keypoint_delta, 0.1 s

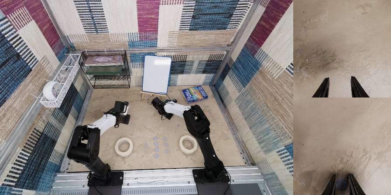R 163 894 561, 39 83 40, 72 1 -70, 18. L -169 840 486, 13 88 47, 96 0 -27, 37. Camera 908, -1 78 63, 100 2 0

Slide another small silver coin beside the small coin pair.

R468495465486509490482509500 L500500500504500499496500501
